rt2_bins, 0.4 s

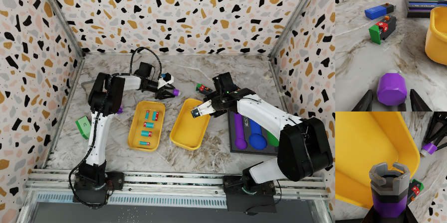R 319 -147 107, 40 29 -87, 77 40 50, 35. L 454 8 24, -1 -91 -40, -100 0 1, 50. Camera -136 0 842, 50 3 -87, 3 -100 -2

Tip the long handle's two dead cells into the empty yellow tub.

0 128 128 127 127 128 128 197 124 133 136 131 132 128 118
